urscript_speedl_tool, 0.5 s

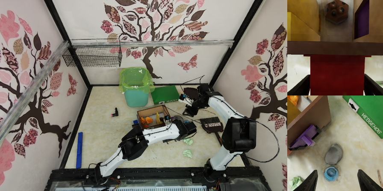R 283 756 502, -43 87 24, 50 1 87, 68. L 157 824 359, -11 91 41, 96 -1 28, 86. Camera 889, -1 76 64, 100 1 0

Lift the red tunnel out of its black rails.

speedl(in_tool([-0.001, 0.000, 0.000, 0.00, 0.00, 0.00]), a=5) # right
rq_move(68) # right
speedl(in_tool([-0.001, -0.001, 0.000, 0.00, 0.00, 0.00]), a=5) # left
rq_move(17) # left
